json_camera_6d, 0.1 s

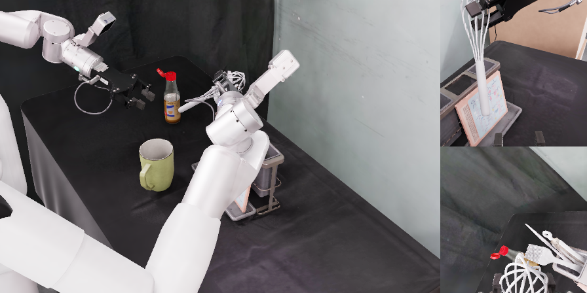R 22 -132 1157, -1 -38 93, 64 71 30, 44. L -175 -108 1224, 84 54 -12, -45 53 -72, 33. Camera 931, 1 -79 -61
{"right": {"position": [0.022, -0.132, 1.157], "rotation": [0.771, -0.592, -0.236, 0.637, 0.712, 0.296], "gripper": 0.044}, "left": {"position": [-0.175, -0.108, 1.224], "rotation": [0.317, -0.655, -0.686, -0.449, 0.534, -0.717], "gripper": 0.033}}

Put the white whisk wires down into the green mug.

{"right": {"position": [0.023, -0.113, 1.149], "rotation": [0.862, -0.461, -0.209, 0.506, 0.777, 0.375], "gripper": 0.025}, "left": {"position": [-0.176, -0.109, 1.217], "rotation": [0.251, -0.694, -0.674, -0.451, 0.533, -0.716], "gripper": 0.034}}
